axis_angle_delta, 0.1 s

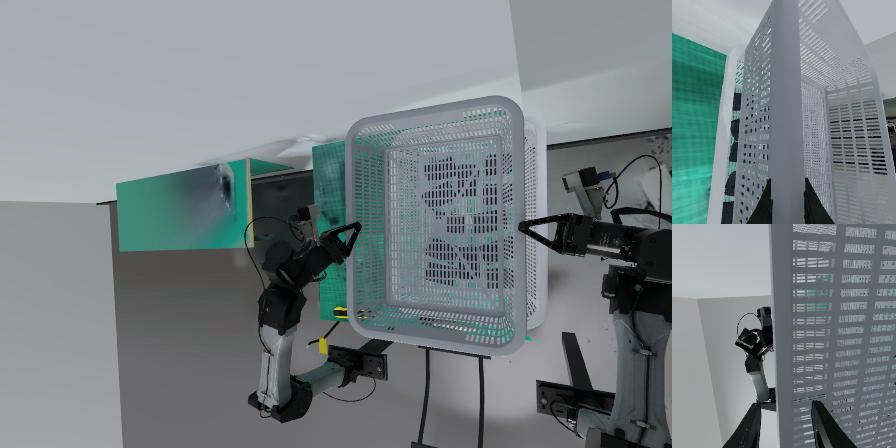R 446 -199 319, 20 98 0, -3 1 -100, 38. L 451 142 316, 60 -57 -56, 0 -70 71, 18. Camera 469 -217 1038, -1 49 -87, -3 -87 -49

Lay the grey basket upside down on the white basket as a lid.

right position: 0.1 0.0 0.1; rotation: -0.06 -0.94 -0.35 1.3; gripper: 2.6
left rotation: 0.63 -0.55 -0.55 0.1; gripper: 0.0
